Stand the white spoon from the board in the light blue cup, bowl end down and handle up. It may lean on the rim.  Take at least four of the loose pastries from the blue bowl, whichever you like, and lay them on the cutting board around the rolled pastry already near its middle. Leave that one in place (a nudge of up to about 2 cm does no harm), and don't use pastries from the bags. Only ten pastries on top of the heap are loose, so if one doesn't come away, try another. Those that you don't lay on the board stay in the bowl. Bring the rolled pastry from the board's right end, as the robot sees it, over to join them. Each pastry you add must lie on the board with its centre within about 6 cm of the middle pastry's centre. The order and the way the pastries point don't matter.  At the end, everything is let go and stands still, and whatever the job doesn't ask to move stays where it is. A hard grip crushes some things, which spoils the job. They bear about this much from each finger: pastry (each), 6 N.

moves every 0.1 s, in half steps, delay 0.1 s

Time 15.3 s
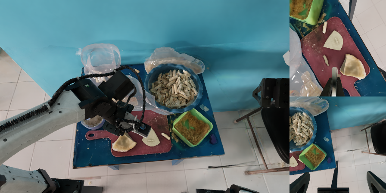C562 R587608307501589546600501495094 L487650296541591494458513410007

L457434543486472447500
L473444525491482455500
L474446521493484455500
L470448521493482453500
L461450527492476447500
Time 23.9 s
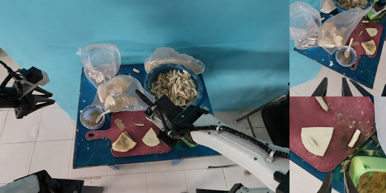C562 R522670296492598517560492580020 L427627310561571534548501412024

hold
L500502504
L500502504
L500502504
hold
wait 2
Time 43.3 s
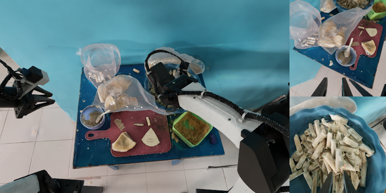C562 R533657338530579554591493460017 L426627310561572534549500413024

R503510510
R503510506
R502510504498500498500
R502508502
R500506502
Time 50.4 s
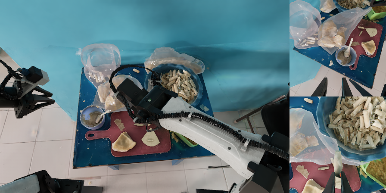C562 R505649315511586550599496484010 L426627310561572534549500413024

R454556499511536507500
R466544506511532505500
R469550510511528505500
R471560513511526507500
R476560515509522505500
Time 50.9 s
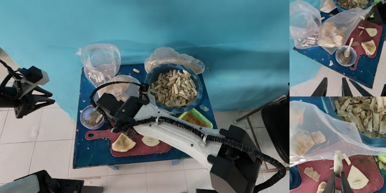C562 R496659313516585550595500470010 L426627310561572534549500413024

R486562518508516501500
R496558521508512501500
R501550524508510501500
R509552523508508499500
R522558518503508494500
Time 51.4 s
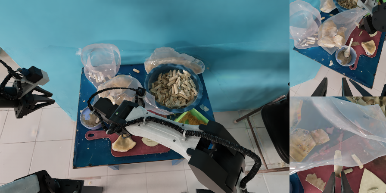C562 R491668316515585550594504465010 L426627310561572534549500413024

R530560513501506490500
R534554512501506490500
R531548511501506490500
R531546507501506488500
R529544505501504488500
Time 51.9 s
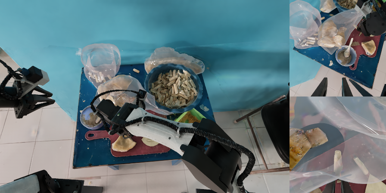C562 R492674317516585550593504464010 L426627310561572534549500413024

R530544503501504488500
R532544500501504488500
R532542500501504488500
R532540500500504486500
R530534503500504486500
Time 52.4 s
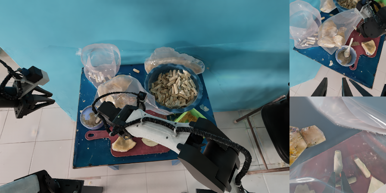C562 R492677316517585550593503464010 L426627310561572534549500413024

R530530503501504488500
R528526503501504488500
R528524503501504490500
R528524503501504490500
R527522503501504490500
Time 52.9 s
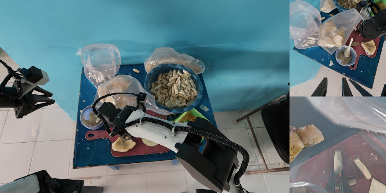C562 R493679316518585550593501464010 L426627310561572534549500413024

R519514504501504492500
R508506503
hold
hold
hold
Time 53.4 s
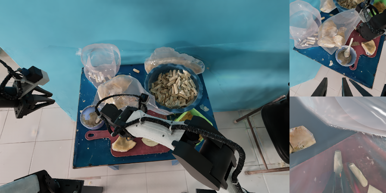C562 R496681317522584550593498463010 L426627310561572534549500413024

hold
R500500498498500502508
R500500498498500502508
R500498498500500502505
hold
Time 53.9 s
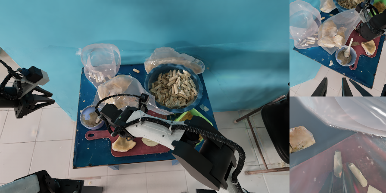C562 R496681317523584550593497463017 L426627310561572534549500413024

hold
R496496500
R496484500
R496474500
R493444495498498504500
R491412489497494506500
R498370480491488513500
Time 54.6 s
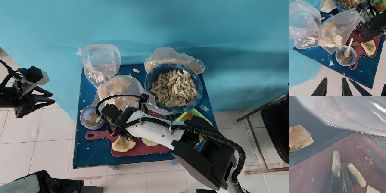C562 R497681316523584549593496463017 L426627310561572534549500413024

R503336472488480519500
R536330480486474522500
R568344492482472520500
R585392509481472514500
R588438512479470506500
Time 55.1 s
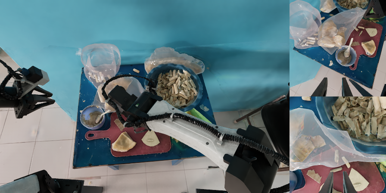C562 R502654317508587548595509469017 L426627310561572534549500413024

R574470510476466505500
R542482499480468504500
R537482508481466512500
R538480518482466520500
R537480522484466522500
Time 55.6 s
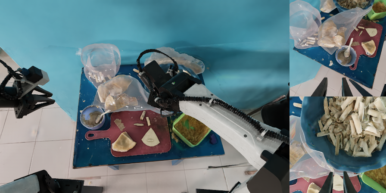C562 R517650324501592538597509476017 L426627310561572534549500413024

R546482529486468522500
R539482528486466520500
R538484532486466520500
R517480522492472517500
R514488531492472517500
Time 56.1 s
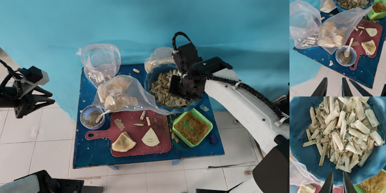C562 R532650332490595529597515483017 L426627310561572534549500413024

R518496536492472517500
R528496551490472517500
R522494538494478515500
R514492537497476512500
R506492534499476512500
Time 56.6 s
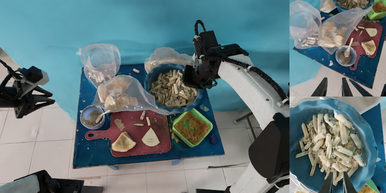C562 R542651341484596524597519488017 L426627310561572534549500413024

R498492532501478510500
R506494534503482510500
R506494532503484510500
R504490534503484510500
R502490532503486510500
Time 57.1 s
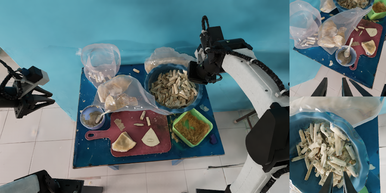C562 R546652348481595523598520494017 L426627310561572534549500413024

R494490519501486510500
R487496511501486510500
R483500510499486510500
R483502512499488510500
R486506516499488510500
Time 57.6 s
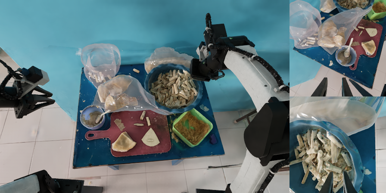C562 R548654351480595523598521497017 L426627310561572534549500413024

R488504515499488512500
R486500516501488512500
R485494514501490512500
R481490510503490510500
R481488510503490510500
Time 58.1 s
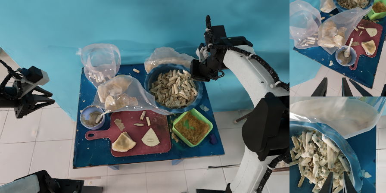C562 R549657352479596521598522497017 L426627310561572534549500413024

R481488508503492510500
R481488508503492510500
R481488506503492510500
R485490506501492508500
R488494503501494506500
R492498501
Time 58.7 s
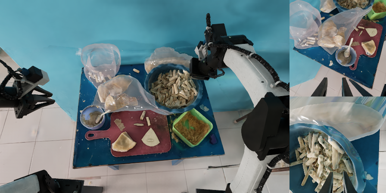C562 R548655353475594522597525501017 L426627310561572534549500413024

R498502496
R500502496
R502502496
R502502496
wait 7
R498508502
R495514509502500500500
R493520509
R493526509
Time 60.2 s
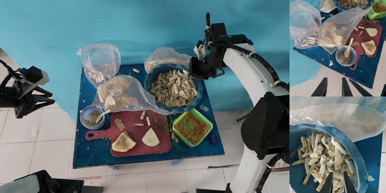C562 R547655353474594521596526502017 L426627310561572534549500413024

R493522513
R494520517504502500500
R492522517
R492522517
R492522517502502500500
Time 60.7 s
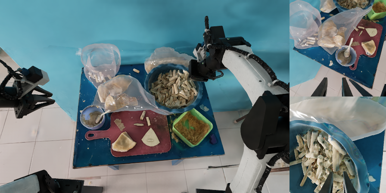C562 R547658352474595520596526501017 L426627310561572534549500413024

R492520515
R490518515
R490512515
R490512515
R490512515
R490512515
R490512515
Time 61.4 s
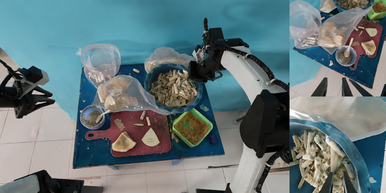C562 R547660352474595519597526501017 L426627310561572534549500413024

R491512513
R491510513
R491510511
R495504511
R497496508
R499490506
R501482506
R501484506
R501482506
R499484506
R501484506
R501484506
R499484506
R501484506
R500484504
R500486504
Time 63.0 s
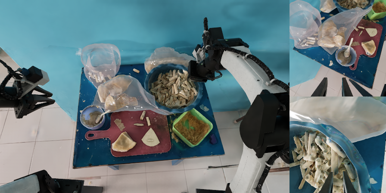C562 R547659353474595520596526501017 L426627310561572534549500413024

R500490500
R500492498
R500494496
R500494496
R500494498
R500494498
R500494500
R500496498
R500496498
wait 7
R498496502
R494496503
R494498505
R495500507
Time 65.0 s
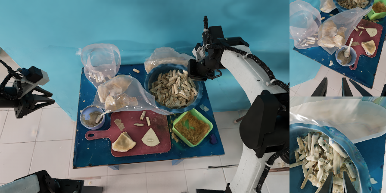C562 R546658354474594521596527501017 L426627310561572534549500413024

R497506506
R499510506
R499512506
R499516506
R499518506
R497522506
R499524506
R498526504
R498526504
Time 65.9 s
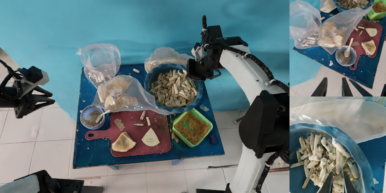C562 R545658353474594521596527501017 L426627310561572534549500413024

R501526506
R501526506
R501524506
R501526506
R501522506
R501516506
R500514504
R500514502
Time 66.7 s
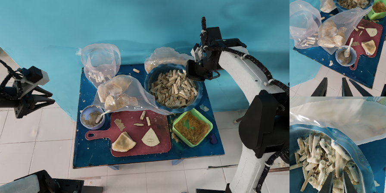C562 R545659354474594522596527501017 L426627310561572534549500413024

R500514498
R500512498
R500512498
R500510498
R500508498
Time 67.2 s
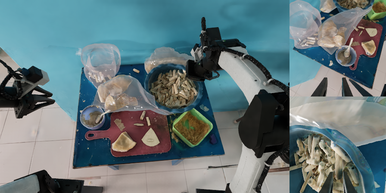C562 R545660354474594522596527501017 L426627310561572534549500413024

hold
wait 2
R500502498498498500493
R500502498498498500493
hold
hold
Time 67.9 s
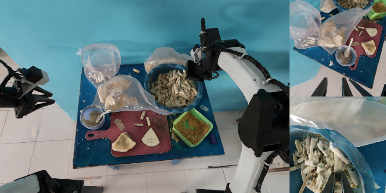C562 R545661355474594521596526501011 L426627310561572534549500413024

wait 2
R504488496
R508476495
R507450491
R507424487
R489416473511502491500
R473420457520506480500
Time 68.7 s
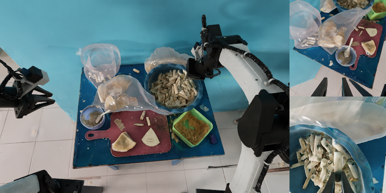C562 R545657354474594520597526501011 L426627310561572534549500413024

R452432435527510473500
R440428434537512474500
R448436449536514480500
R460444470540518481500
R471450479540522483500
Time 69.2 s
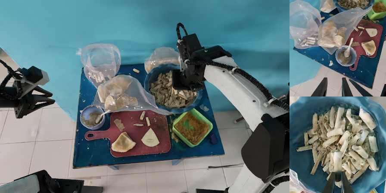C562 R532653339490596526599509505011 L426627310561572534549500413024

R484452486537522488500
R480448484535518492500
R485446490534516496500
R489450487530516497500
R493450495528514499500
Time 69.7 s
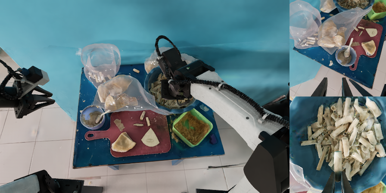C562 R527653332502594535600497501011 L426627310561572534549500413024

R494452499525512503500
R496454500523510505500
R494454501521508508500
R490452499519508508500
R490454499519506510500
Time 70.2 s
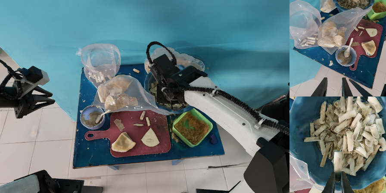C562 R523653329506592538600494499011 L426627310561572534549500413024

R490454497519506510500
R492454497519506510500
R496454502519506508500
R501452506519506508500
R503454510519506508500
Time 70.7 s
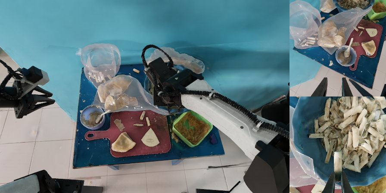C562 R521653327506592539600494499011 L426627310561572534549500413024

R503454510519506508500
R503454510517506508500
R503454510517506508500
R503458508515504508500
R503470506513504507500
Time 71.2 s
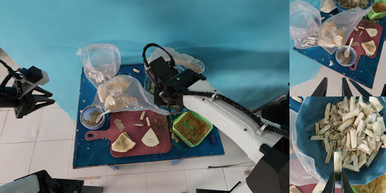C562 R521650328505591542600496497011 L426627310561572534549500413024

R500486504506502503500
hold
R498506500
R498506500
R500506500
R500506500
R500506500
R500506500
R500506500
R500506500
R500506500
R500506500
R500506500
R500506500
R500506500
R500504500
R500504500
R502504480497506492500
R504504461494510485500
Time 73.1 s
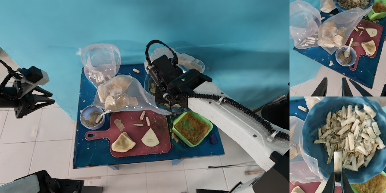C562 R521647328503589546600498495011 L426627310561572534549500413024

R481504442494516487500
R466502431495522489500
R469496443497522492500
R463496456500528498500
R460498464500530500500
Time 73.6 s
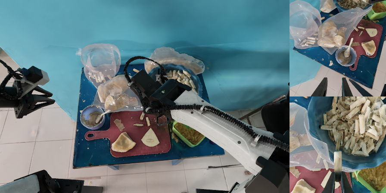C562 R513650318509589544599494491011 L426627310561572534549500413024

R448506464500532502500
R466502470498524500500
R468508481500526500500
R463514492500526502500
R445524496502528504500
